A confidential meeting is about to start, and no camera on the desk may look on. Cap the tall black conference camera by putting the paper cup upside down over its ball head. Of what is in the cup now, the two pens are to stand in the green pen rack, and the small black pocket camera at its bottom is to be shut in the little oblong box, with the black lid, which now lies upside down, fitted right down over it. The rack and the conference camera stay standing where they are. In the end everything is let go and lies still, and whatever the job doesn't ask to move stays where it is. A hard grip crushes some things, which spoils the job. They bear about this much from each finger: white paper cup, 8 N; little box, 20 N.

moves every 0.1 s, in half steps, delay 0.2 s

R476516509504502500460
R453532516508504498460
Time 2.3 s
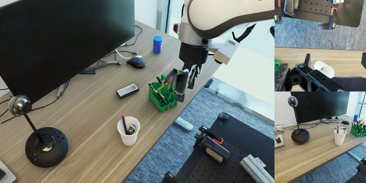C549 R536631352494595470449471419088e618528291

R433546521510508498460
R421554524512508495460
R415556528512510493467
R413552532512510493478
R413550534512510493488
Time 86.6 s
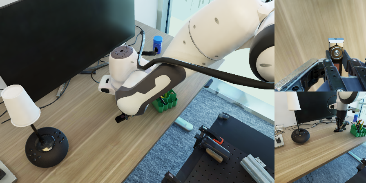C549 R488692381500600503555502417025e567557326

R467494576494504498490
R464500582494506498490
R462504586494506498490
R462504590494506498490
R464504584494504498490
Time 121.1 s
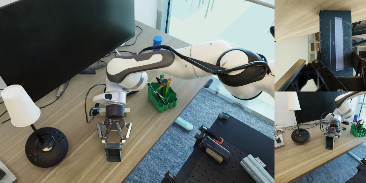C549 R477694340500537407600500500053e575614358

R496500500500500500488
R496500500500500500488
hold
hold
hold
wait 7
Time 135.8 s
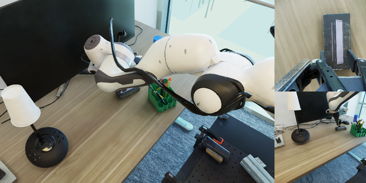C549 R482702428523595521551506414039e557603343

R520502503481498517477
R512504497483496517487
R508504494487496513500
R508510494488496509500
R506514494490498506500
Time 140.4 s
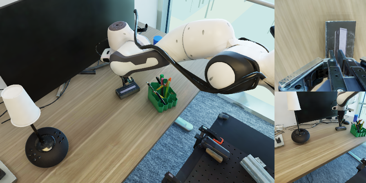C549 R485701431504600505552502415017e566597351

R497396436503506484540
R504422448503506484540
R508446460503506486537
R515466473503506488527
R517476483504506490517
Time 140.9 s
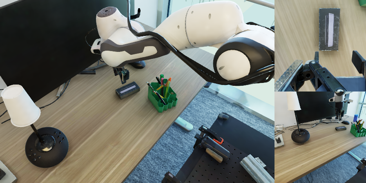C549 R480683423507600506554501416066e566585347

R518482489504506492507
R518486491504506492500
R516486493504506492500
R516488495504506492500
R516488495504506492500
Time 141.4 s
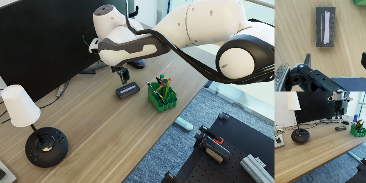C549 R480681421509599506554500416088e565582345

R514488497504506494500
R510490498504504494500
R506494498
hold
hold
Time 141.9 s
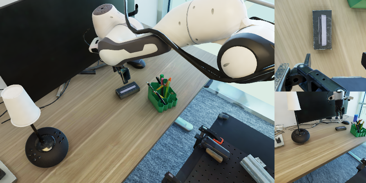C549 R482679420512599507551500414088e566580345

R500504502
R498502504
R498502502
R496502502
R496502502
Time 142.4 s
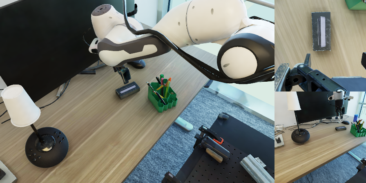C549 R483679420513599507551500414088e565580344

R496502502
R496502502
R496502502
R496502502
R496502502
R496502502
R496502502
R496502502
R496502502
R496502502
R496502500
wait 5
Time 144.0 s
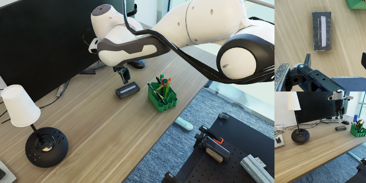C549 R482679420513599508551500414088e565580344

hold
hold
hold
hold
hold
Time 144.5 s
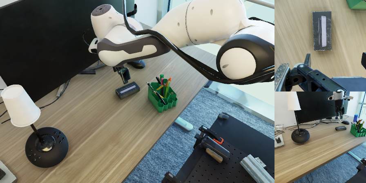C549 R482679420513599508551500414088e565581344

hold
hold
hold
hold
hold
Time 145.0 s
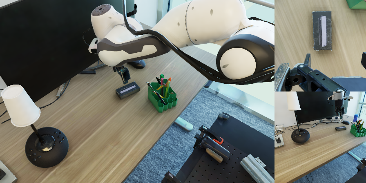C549 R482679420513599508551500414088e565581344

hold
hold
hold
hold
hold
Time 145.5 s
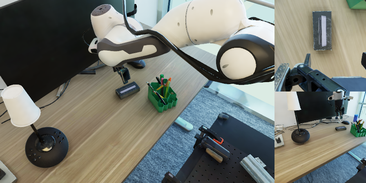C549 R482679420513599508551500414088e565581344

done
